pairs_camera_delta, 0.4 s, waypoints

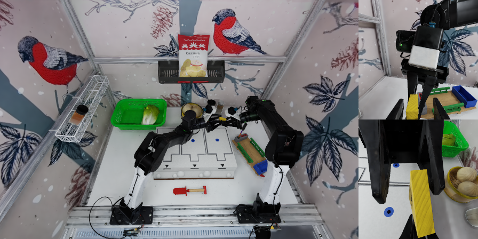R 260 22 865, -84 29 47, 1 -84 54, 12. L 226 -1 819, 98 -19 6, 18 74 -65, 36. Camera 878, 0 -65 -76

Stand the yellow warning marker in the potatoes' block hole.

R: position x=+0 y=+0 z=+0 rotation rx=+0.0 ry=+0.1 rz=-0.1 grip=-12 | L: position x=+6 y=+1 z=+12 rotation rx=+0.3 ry=-1.4 rz=-0.5 grip=+1
